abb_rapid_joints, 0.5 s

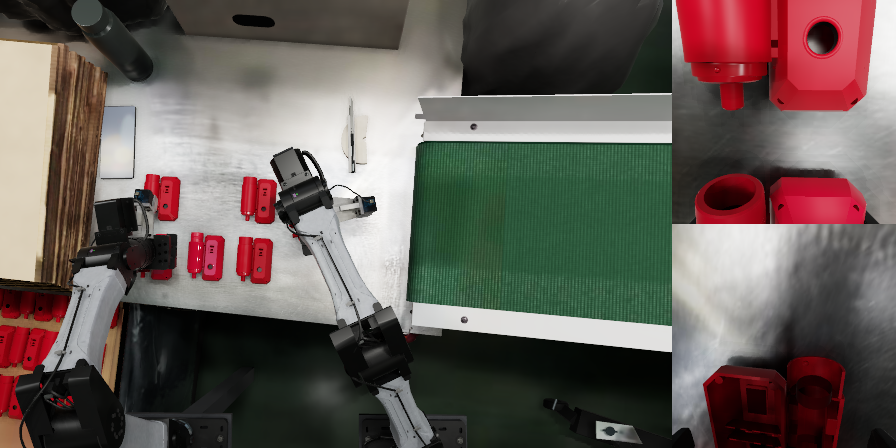R joints 25 137 118 -71 3 104, 421 -44 40, 0 -5 -100, -98 -18 0, 91. L joints 8 109 68 -38 -1 10, 370 286 20, 18 4 -98, -3 -100 -5, 70. Camera 286 -92 1083, 12 1 -99, 0 -100 -1
T_ROB_R: MoveAbsJ [25.1,137.0,117.6,-71.5,2.6,104.1], vmax, fine, tool0;
T_ROB_R: g_MoveTo 90.9;
T_ROB_L: MoveAbsJ [8.3,108.8,67.7,-38.3,-0.8,10.3], vmax, fine, tool0;
T_ROB_L: g_MoveTo 69.8;

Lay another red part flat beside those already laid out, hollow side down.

T_ROB_R: MoveAbsJ [24.3,138.5,115.7,-68.6,2.0,103.3], vmax, fine, tool0;
T_ROB_R: g_MoveTo 89.5;
T_ROB_L: MoveAbsJ [8.3,108.9,67.5,-38.2,-0.8,10.3], vmax, fine, tool0;
T_ROB_L: g_MoveTo 58.9;
